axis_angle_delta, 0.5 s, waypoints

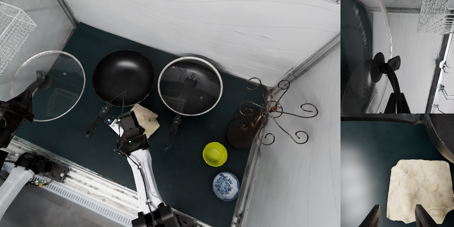R 270 0 125, 18 48 -86, 97 -25 6, 47. L 247 346 294, 97 18 -15, 14 7 99, 5. Camera 174 -233 939, 28 11 -95, 36 -93 0

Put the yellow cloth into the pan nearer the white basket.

right position: -0.2 1.2 -4.8; rotation: -0.70 0.65 -0.30 1.7; gripper: 4.6
left position: 0.3 -0.1 1.0; rotation: 0.18 -0.95 -0.26 2.5; gripper: 0.0
